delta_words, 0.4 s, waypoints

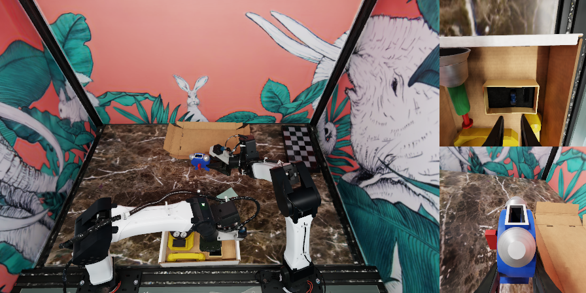R -38 755 542, -93 32 21, 16 -17 97, 32. L -15 798 237, 14 99 0, 2 0 -100, 21. Camera 870, 0 77 64, 100 0 0

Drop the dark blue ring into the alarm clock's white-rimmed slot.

R close 22 L down 24 tipaway 0
